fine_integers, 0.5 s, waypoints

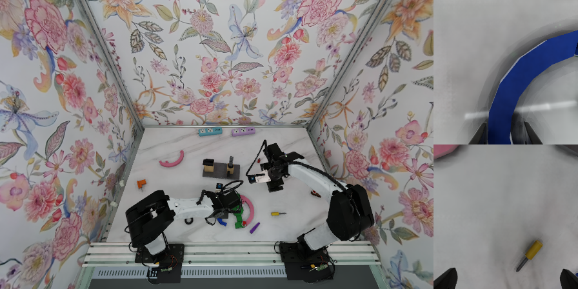R 296 -184 96, 20 8 -98, 95 21 21, 90. L 179 59 18, 33 -4 -94, -12 -99 0, 30. Camera -128 70 892, 63 -1 -77, -1 -100 0
29552,-18408,9567,18882,23541,2821,9030,17890,5878,1778,30676,-1813,5281,2953

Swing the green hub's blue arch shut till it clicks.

29550,-18396,9567,18881,23543,2822,9130,16503,4185,1767,31124,2702,5347,2884
